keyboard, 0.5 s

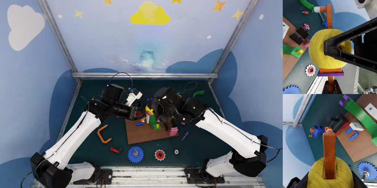R 64 570 380, -43 72 55, 64 67 -38, 56. L 19 579 343, 87 49 4, 43 -72 -54, 8. Camera 879, 1 77 64, 100 -2 0

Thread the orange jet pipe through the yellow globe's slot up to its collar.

R> d1 w1 x12 L> f3 s3 k1 e1 j1 x8
